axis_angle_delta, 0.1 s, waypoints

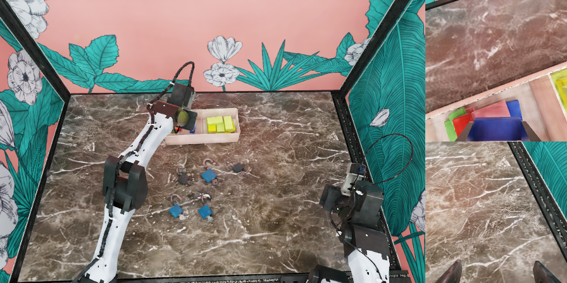R 257 -384 138, 71 -23 -67, -30 -95 0, 68. L 577 78 53, 48 -15 -87, -30 -95 0, 42. Camera -10 3 920, 49 -2 -87, -3 -100 0

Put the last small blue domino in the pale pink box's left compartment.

right position: -0.1 0.0 0.1; rotation: -0.39 -0.06 -0.92 0.2; gripper: 6.8
left position: 0.3 0.3 -0.2; rotation: -0.34 -0.71 0.62 2.1; gripper: 3.0
